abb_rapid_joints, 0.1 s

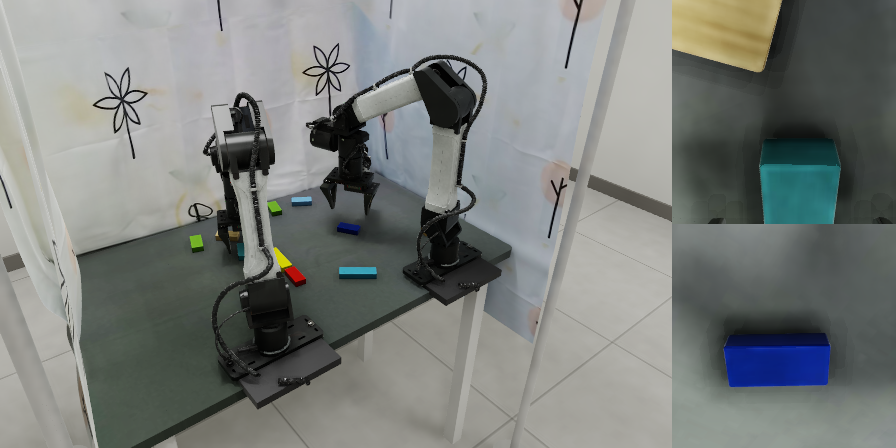R joints 19 90 61 -61 0 76, 247 -148 77, -1 0 -100, -84 -54 1, 86. L joints -19 111 74 -55 0 5, 319 119 25, -4 2 -100, -42 -91 0, 57. Camera -703 601 762, 69 -51 -52, -60 -80 0
T_ROB_R: MoveAbsJ [18.5,90.1,60.7,-61.3,-0.1,76.0], vmax, fine, tool0;
T_ROB_R: g_MoveTo 86.0;
T_ROB_L: MoveAbsJ [-19.5,111.4,73.9,-54.8,-0.3,5.3], vmax, fine, tool0;
T_ROB_L: g_MoveTo 57.4;

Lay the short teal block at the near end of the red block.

T_ROB_R: g_MoveTo 85.8;
T_ROB_L: MoveAbsJ [-19.7,111.4,71.5,-50.8,-0.3,5.0], vmax, fine, tool0;
T_ROB_L: g_MoveTo 56.1;
